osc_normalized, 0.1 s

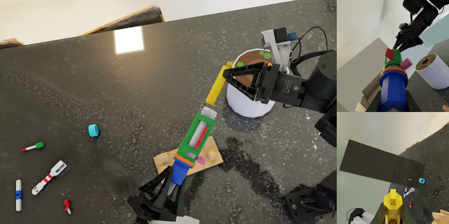R 271 -140 323, 57 82 -8, 23 -25 -94, 20. L 110 16 288, 69 -68 25, -37 -63 -69, 30. Camera 5 8 844, 39 -2 -92, -24 -97 -8

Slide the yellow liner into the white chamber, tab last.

[-0.005, -0.002, 0.009, 0.014, 0.000, -0.002, 1.00, -0.001, 0.001, -0.003, 0.006, -0.007, 0.004, 1.00]
